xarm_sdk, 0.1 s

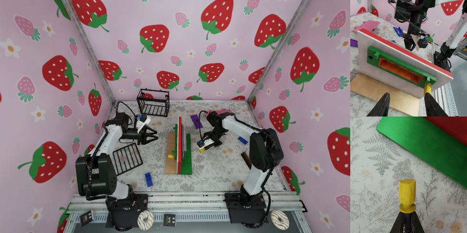R 270 -131 89, -22 32 -92, 86 51 -2, 9. L 272 162 236, 9 -95 -29, -91 -20 37, 45. Camera -117 65 878, 62 -1 -78, -1 -100 0
right.set_servo_cartesian([270.2, -131.4, 88.5, -178.6, -22.9, 120.2])
right.set_gripper_position(87)
left.set_servo_cartesian([271.9, 161.8, 236.3, 128.3, -61.9, -29.2])
left.set_gripper_position(412)

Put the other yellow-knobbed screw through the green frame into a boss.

right.set_servo_cartesian([277.1, -122.4, 141.4, -178.7, -25.1, 114.3])
right.set_gripper_position(3)
left.set_servo_cartesian([296.3, 174.9, 244.2, 125.1, -51.7, -20.5])
left.set_gripper_position(415)
